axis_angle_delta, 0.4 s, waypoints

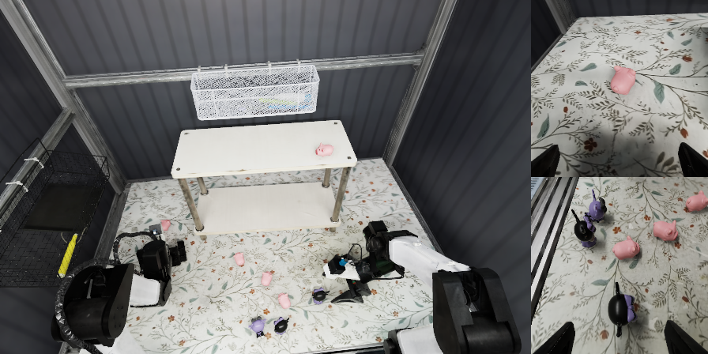R 184 -174 93, -5 78 -62, 100 7 0, 74. L 397 330 48, 86 22 -45, 20 -98 -10, 94. Camera -120 10 874, 69 -4 -72, -10 -99 -4

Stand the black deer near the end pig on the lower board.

right position: 0.0 -0.9 -0.6; rotation: -0.96 0.25 0.14 2.0; gripper: 7.5
left position: 0.0 0.0 0.0
